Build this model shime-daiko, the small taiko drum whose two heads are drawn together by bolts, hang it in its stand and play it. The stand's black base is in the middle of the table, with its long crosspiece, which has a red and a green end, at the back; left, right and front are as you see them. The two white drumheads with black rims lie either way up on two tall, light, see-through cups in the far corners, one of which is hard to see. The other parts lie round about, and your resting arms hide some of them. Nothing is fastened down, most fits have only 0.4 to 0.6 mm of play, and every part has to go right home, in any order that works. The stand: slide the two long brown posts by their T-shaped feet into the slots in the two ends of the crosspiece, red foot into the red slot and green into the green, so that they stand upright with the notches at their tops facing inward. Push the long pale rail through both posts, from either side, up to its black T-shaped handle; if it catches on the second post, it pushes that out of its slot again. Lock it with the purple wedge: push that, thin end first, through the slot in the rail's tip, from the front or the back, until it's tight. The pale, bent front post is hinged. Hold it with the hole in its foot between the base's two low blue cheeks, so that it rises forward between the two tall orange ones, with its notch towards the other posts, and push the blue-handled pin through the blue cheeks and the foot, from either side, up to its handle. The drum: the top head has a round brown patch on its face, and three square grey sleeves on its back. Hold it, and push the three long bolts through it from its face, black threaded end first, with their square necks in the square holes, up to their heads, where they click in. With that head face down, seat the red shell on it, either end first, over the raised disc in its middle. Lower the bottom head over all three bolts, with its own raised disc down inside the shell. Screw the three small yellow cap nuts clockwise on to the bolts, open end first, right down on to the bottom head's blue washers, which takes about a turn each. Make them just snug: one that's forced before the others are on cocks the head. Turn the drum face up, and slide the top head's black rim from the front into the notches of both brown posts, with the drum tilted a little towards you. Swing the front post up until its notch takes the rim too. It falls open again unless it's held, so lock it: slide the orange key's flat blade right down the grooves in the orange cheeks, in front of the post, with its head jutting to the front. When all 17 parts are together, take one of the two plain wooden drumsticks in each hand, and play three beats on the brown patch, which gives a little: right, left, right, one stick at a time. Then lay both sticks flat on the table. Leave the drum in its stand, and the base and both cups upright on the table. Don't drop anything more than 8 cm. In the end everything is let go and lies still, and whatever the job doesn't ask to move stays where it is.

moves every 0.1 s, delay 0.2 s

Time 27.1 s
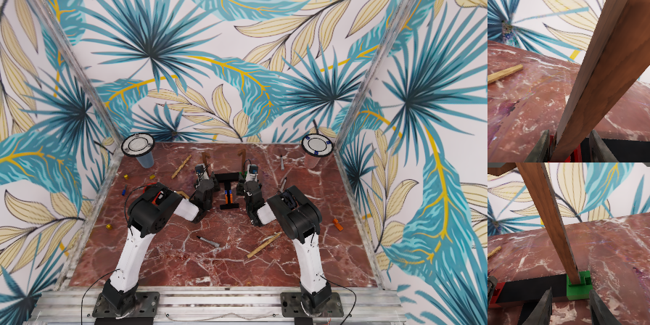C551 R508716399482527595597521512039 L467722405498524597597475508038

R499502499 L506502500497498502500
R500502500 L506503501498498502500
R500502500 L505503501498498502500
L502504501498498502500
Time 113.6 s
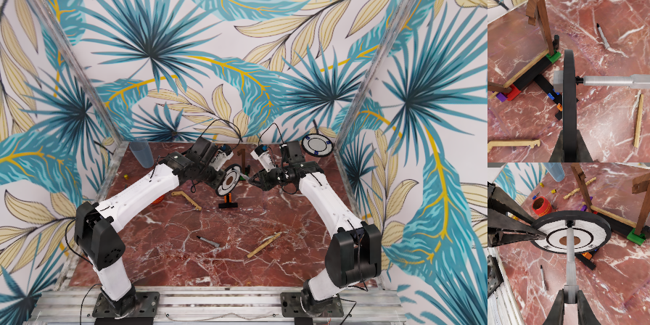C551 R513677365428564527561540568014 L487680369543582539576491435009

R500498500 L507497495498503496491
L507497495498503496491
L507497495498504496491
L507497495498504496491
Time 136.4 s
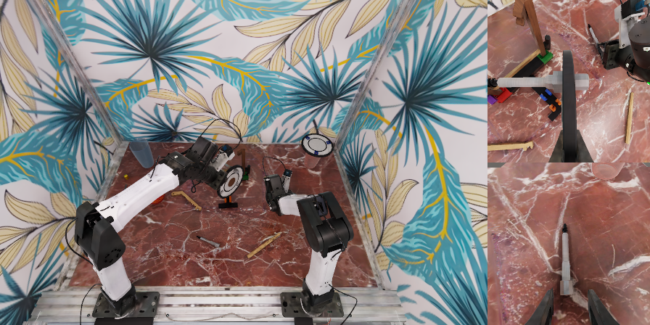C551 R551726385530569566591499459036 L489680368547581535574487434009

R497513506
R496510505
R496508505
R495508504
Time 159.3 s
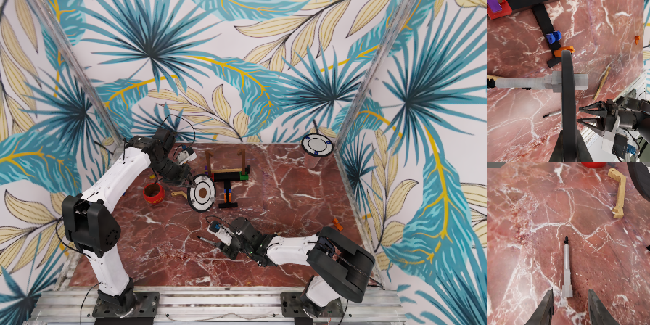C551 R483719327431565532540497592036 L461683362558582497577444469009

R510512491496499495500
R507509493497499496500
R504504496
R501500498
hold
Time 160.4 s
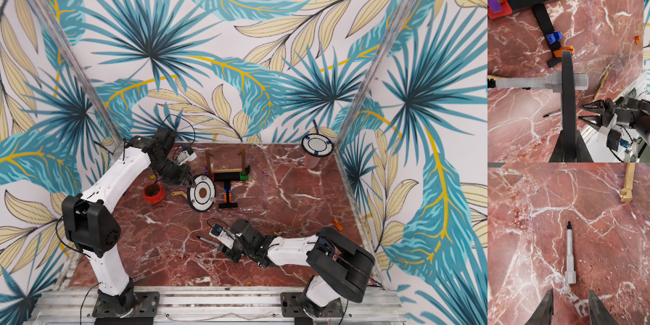C551 R486723324435570529539498592036 L461683362558582497577444470009

R499498501
R499498501
R499498501
R499499501 L501498500
L501498500
L501498500
hold
R496506502
R494512503
R492517503
R494517502
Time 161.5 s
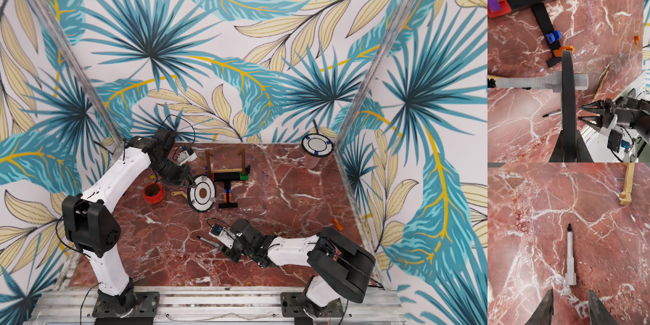C551 R485722324434569529539498592037 L461683362558581497577444470009

R495513503
R495510504
R495512503
R496513503
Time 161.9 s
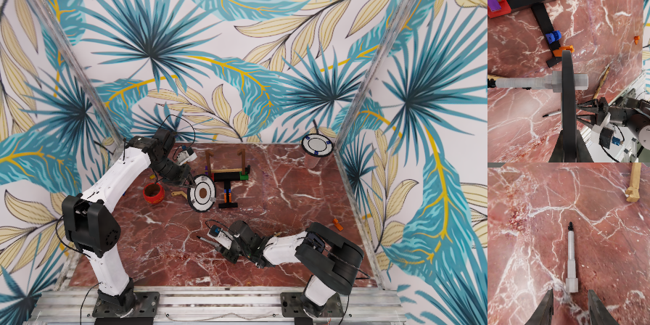C551 R483727325434569529539498592037 L461683362558581497577444470009

R495512503
R495511503
R496508502
R497505502
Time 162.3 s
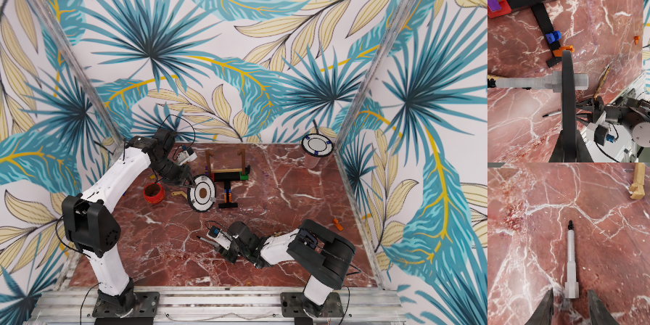C551 R483730325434569529538498592037 L461683362558581497577444470009

R498503502
R499504502
R499504502
R500504502
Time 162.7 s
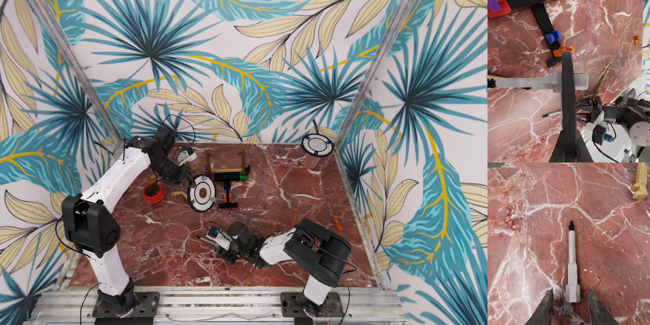C551 R482730325433569529538498592037 L461683362558581497577444470009

R499502502
R499500502
R499499502
hold
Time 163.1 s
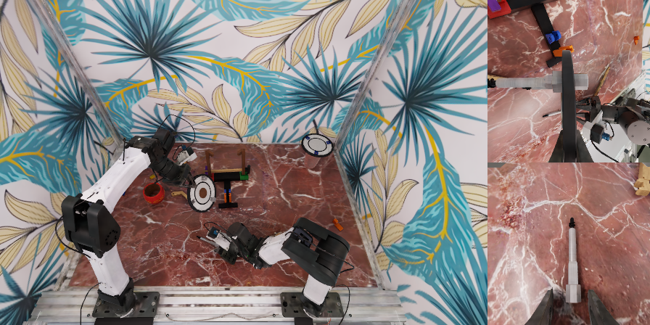C551 R482731325434569528538498592037 L461683362558581497577444470009

hold
hold
hold
R500500500499500500463
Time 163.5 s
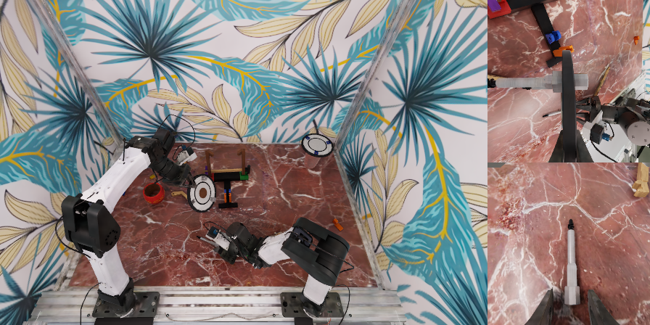C551 R482731326434569529539498592037 L461683362558581497577444470009

R500500500499500500463
R500500500499500500484
R501501500499500500486
R501501499499500500486
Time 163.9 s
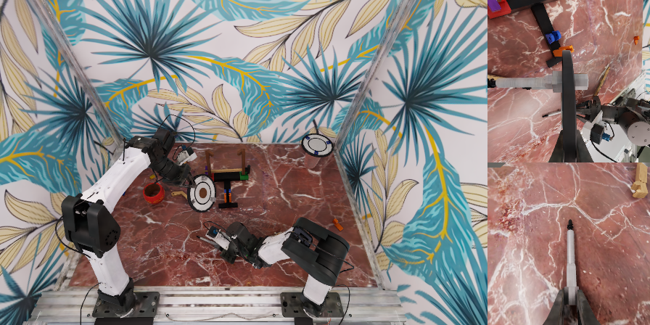C551 R482731326434569529539498592014 L461683362558581497577444470009

R501501499500500500486
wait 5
R501481499
R501461499
R501450500505497495490
R498447502511495491490
R502459499514493483490
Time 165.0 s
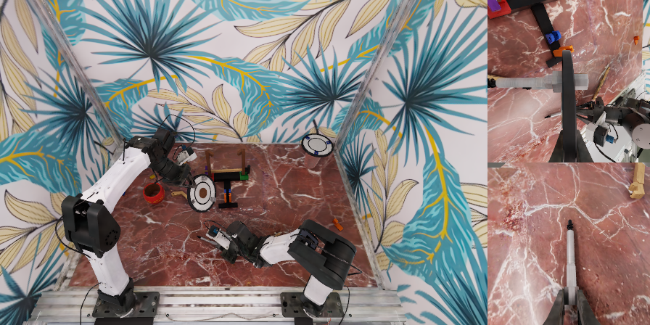C551 R482726326434569529539498592014 L461683362558581497577444470009

R510472496515493477490
R515474497516493475490
R515470499517494476490
R514466501518493477490
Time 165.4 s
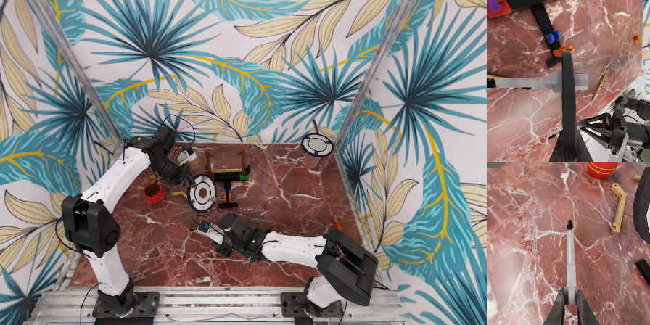C551 R478710326438570534532483593014 L461683362558581497577444470009

R514463501519493477490
R515463502520493477490
R516462502520493477490
R516461504520493478490
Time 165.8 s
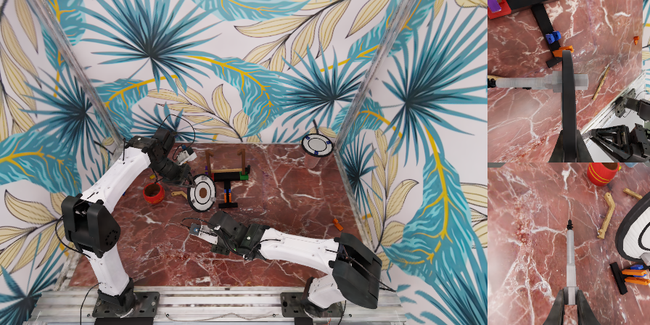C551 R478700326448575541520464591014 L461683362558581497577444470009

R517459505520494478490
R517459506520494477490
R516460506520493477490
R517464511520493476490
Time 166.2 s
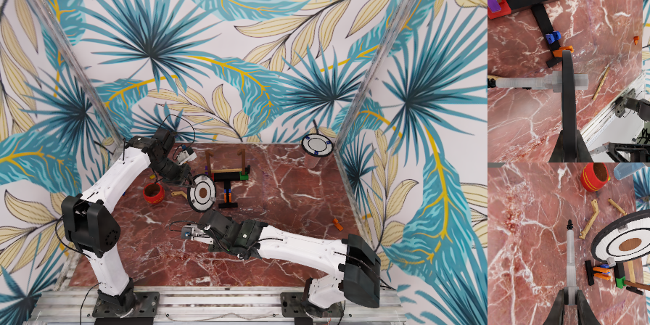C551 R479688326457575551505446584014 L461683362558581497577444470009

R517469514520494475490
R519477524520494474490
R519481530521494474490
R517489525516496480490
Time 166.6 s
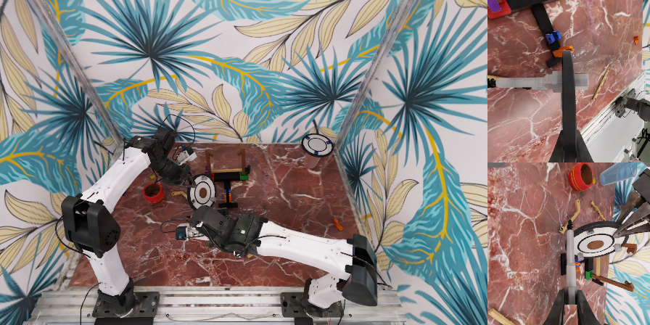C551 R479675329465571561490432573014 L461683362558581497577444470009

R516492527515496482490
R512492526514496484490
R510492527514496485490
R507494521511497488490
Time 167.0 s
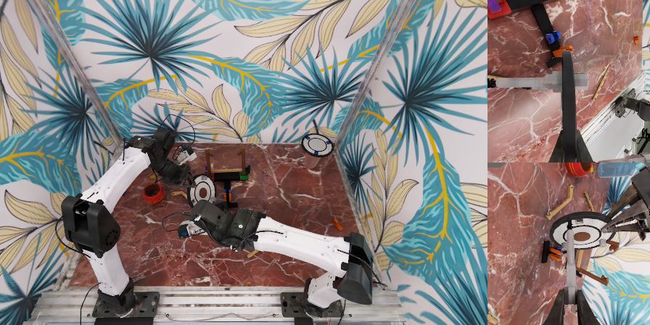C551 R482673336472567568473426562014 L461683362558581497577444470009

R502497515508498492490
R499499510506500495490
R497501508505501496490
R498501507504501497490
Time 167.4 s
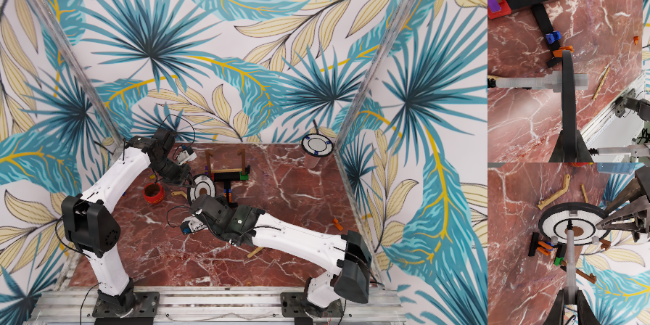C551 R483673341475564572464424555014 L461683362558581497577444470009

R499500507504501497490
R499498507504501498490
R498499507503502498490
R498499506503502498490
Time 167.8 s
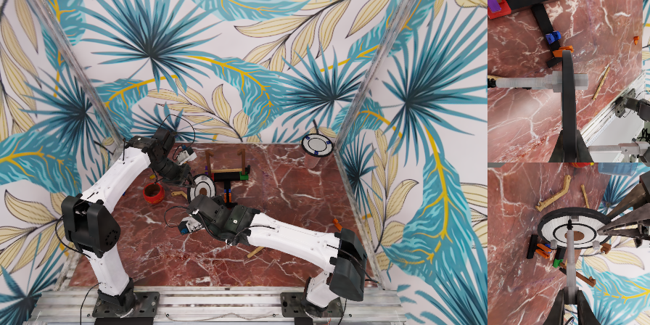C551 R481675342475564573463424554014 L461683362558581497577444470009

R500497506503502498490
R502493505504502499490
R502491505504502500490
R502491505503502500490
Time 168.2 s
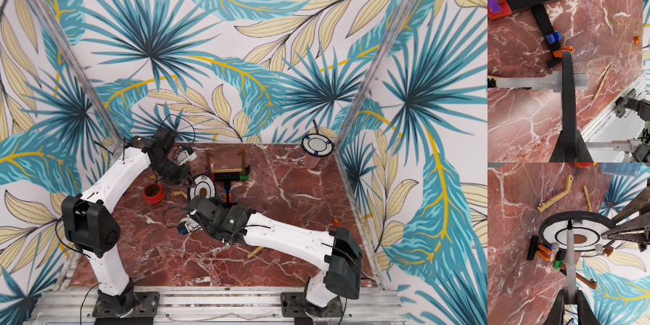C551 R480677342476565573462425554014 L461683362558581498577444470009

R502492505503502500490
R502493504503501499490
R502495503
R502497502
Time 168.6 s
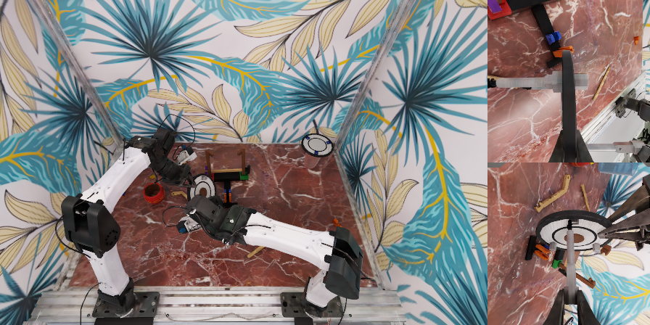C551 R479676343477563574463424553014 L461683362558581498577444470009

R502498501
hold
hold
hold
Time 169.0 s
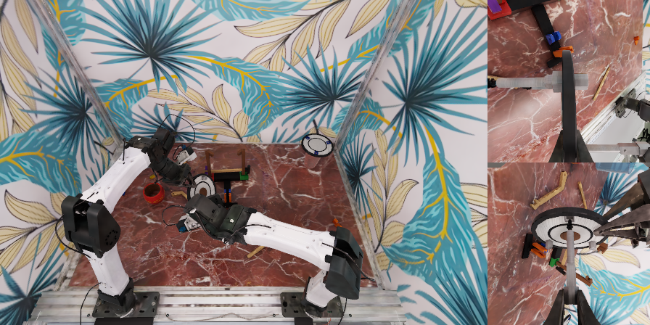C551 R480674343477562575463423552014 L461683362558581498577444470009

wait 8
R501501501
R502502503
R502502503
R501502502
hold
R499502499
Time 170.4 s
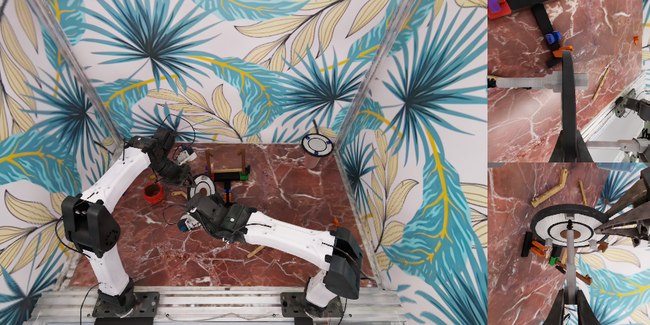C551 R480674344478562575462424552014 L461683362558581497577444470009

R499502499
hold
R499502499
hold
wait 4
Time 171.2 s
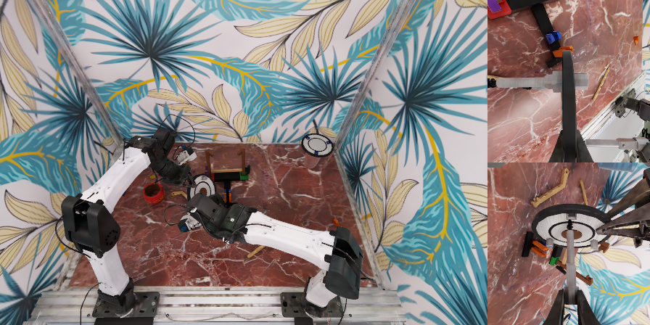C551 R480675344478563575462424552014 L461683362558581497577444470009

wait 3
L502498499499501498491
L505496498499501496491
L507495498499501494491
L508495497498501494491
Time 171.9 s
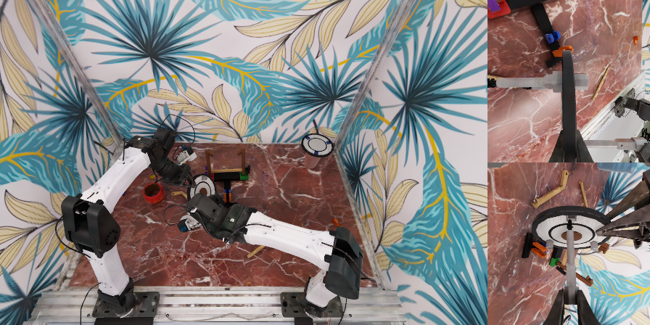C551 R480675344477562575462424552014 L461682362559581497577443470009

L509494497498502493491
L509494497498502493491
L508494497498501494491
L507495497498501494491
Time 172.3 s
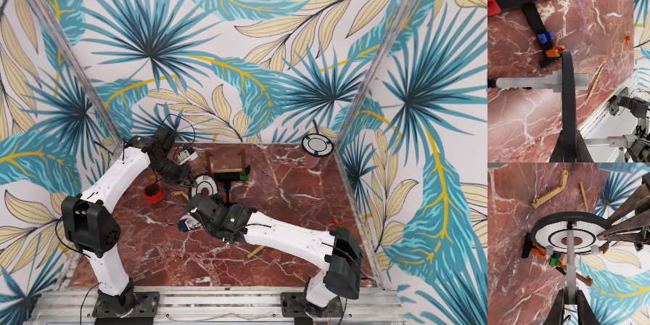C551 R480675344477562575462424552014 L463681361562578496574440470009

L507496498498501494491
L506496498499501495491
L507496498499501495491
L507496498499501495491
L506496498499501495491
L506496498499501495491
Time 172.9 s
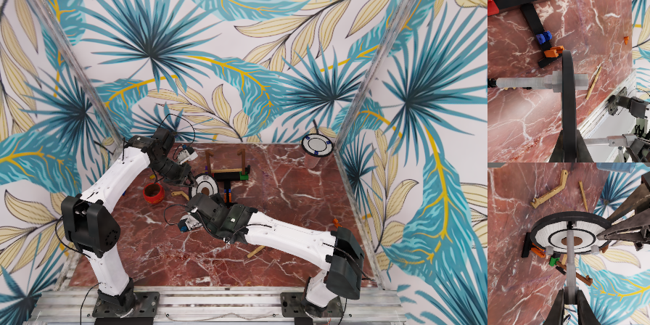C551 R480675344477562575462423552014 L463681361563578496573439470009

R499502500 L505497497498501496491
R498502500 L505498497498501497491
R498502500 L504498497498501497491
R498503499 L504499497498501498491
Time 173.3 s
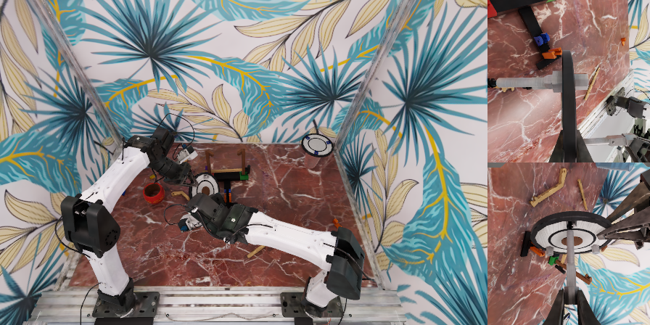C551 R481674344478562576462423552014 L463680361564576496572438470009

R498502500 L504499497498501498491
R498502500 L504499497498500498491
R498502500 L503499497498500498491
R498502500 L498504499499499502491
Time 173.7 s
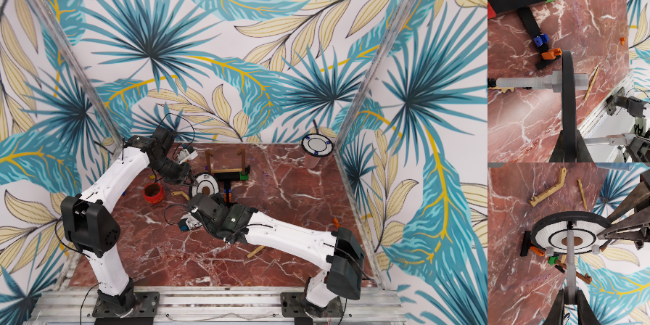C551 R481674344478561576462423552014 L464680362565576496572438469009

R498502500 L494507500499499505491
R498502500 L491509501500498507491
R498502499 L492509501500498507491
R498502499 L492509502500498507491
R497502499 L492509501500498507491
R496501498 L492509501500498507491
R496501498 L492509501500499507491
R496501499 L492509501500499507491
R497501499 L494507500500499505491
R497501499 L497505500500499503491
R497501500 L498503500499500502491
R498501500 L500501499499500500491
R498501500 L502499498499501498491
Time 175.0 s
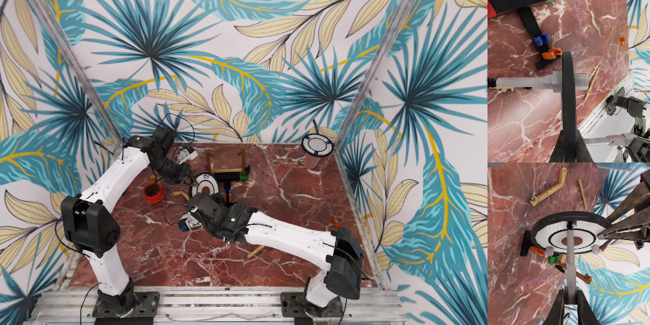C551 R481674344478562576462423552014 L463680362565576496572438469009

R498501500 L504498498
R498501500 L504498498
R498501500 L503498498
R498501500 L503498498
R498501500 L504499498
R498501500 L504498498
R498501500 L504498498
R498501500 L503499498
R498501500 L503499498
R497499499500500502490 L500501499499500500491
R496498499501499502490 L497504500500500503491
R496498499 L495507501501500506491
R496498499 L492509503502499508491
R496498499 L492509503501499508491
R496498499 L492509502501499508491
R496498499 L492509503501499508491
R496498500 L492509503502499508491
R497498500 L492509503502499508491
R497498500 L493509503502499508491
R497498500 L495507502501499505491
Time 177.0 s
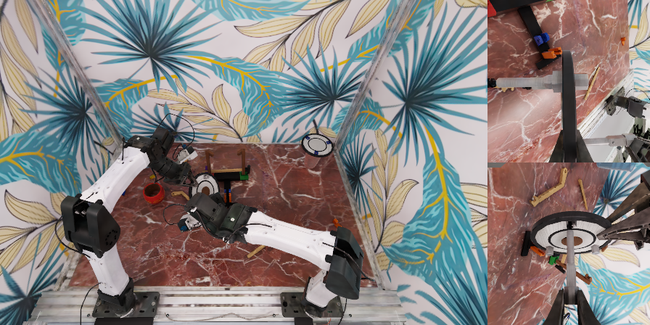C551 R480674344478562575462424552014 L463680361564577496572438470009

R501498501 L495504504502500503491
R503494502 L494502506502499501491
R504493502 L496500506502499499491
R504493502 L497499506502500498491
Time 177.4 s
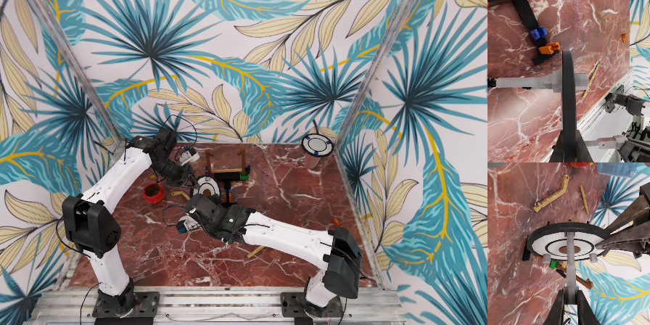C551 R479676344476563574461424552014 L465680359564577493572437471009

R504493502502502501490 L498499506502500498491
R504494502502502501490 L496500506
R504494502502502501490 L494502507503499501491
R504494502 L493503508503499502491
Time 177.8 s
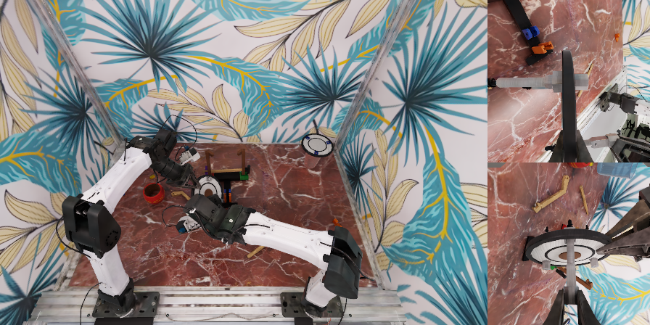C551 R478676343476563574461424552014 L466679359567574492569434471009

R504494502 L492504508504499502491
R504494502 L492504508504499503491
R503495502 L492505508504499503491
R503495502 L491505508504499504491
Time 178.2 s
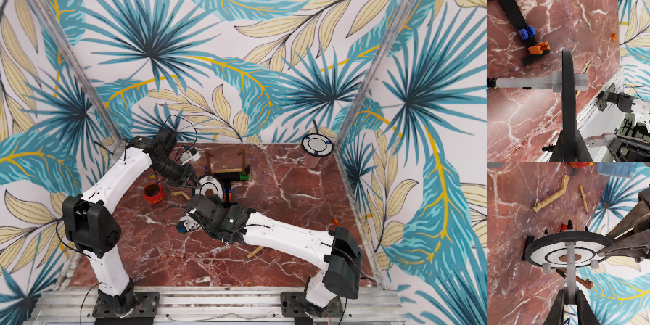C551 R479675343476563574461424552014 L467678358568572491568432472009

R502495502 L491505507503499504491
R502496502 L492505506503499504491
R501497502 L493505505503500504491
R500498501 L495505503502500503491
